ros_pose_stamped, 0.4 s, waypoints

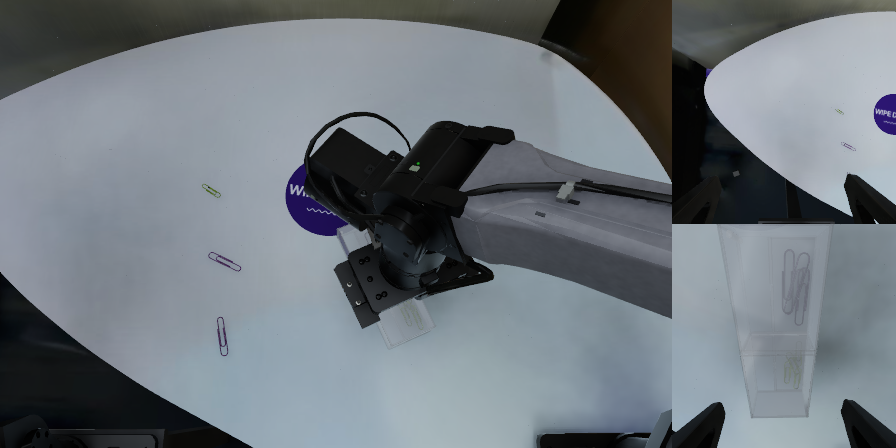R 190 -61 72, -2 -3 -100, 40 -92 2, 85. L 274 355 319, 47 -1 -88, 1 -100 1, 92. Camera 60 13 599, 37 0 -93, 0 -100 0
right_pose: {position: {x: 0.1901, y: -0.0608, z: 0.0720}, orientation: {x: 0.979, y: 0.204, z: -0.015, w: 0.014}}
right_gripper: {position: 0.0855}
left_pose: {position: {x: 0.2740, y: 0.3548, z: 0.3192}, orientation: {x: 0.969, y: 0.009, z: 0.245, w: 0.005}}
left_gripper: {position: 0.0920}

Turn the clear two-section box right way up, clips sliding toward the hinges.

right_pose: {position: {x: 0.1918, y: -0.0559, z: 0.0355}, orientation: {x: 0.980, y: 0.200, z: -0.003, w: 0.002}}
